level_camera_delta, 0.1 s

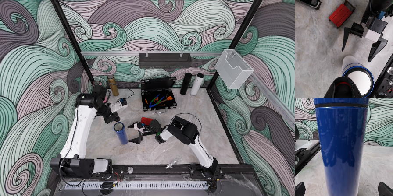R -123 778 344, -99 0 -16, -16 1 99, 98. L -180 599 364, 35 91 21, 51 0 -86, 22. Camera 876, 0 76 65, 100 1 0

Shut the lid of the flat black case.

R500500500500500500501 L499506493500484501494
